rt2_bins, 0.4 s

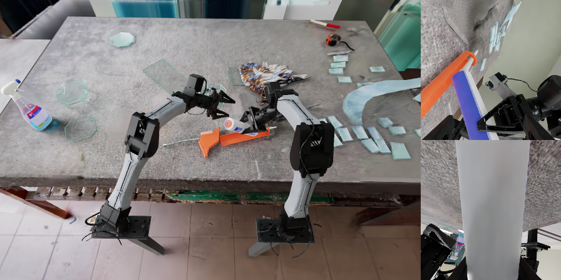R 384 -153 131, 3 67 -75, -93 -25 -26, 43. L 476 -101 146, -5 -96 -28, 21 -29 93, 74. Camera -171 -29 894, 54 1 -84, 2 -100 0

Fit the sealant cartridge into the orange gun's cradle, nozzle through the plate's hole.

0 133 121 124 123 124 126 180 128 128 128 128 128 128 56
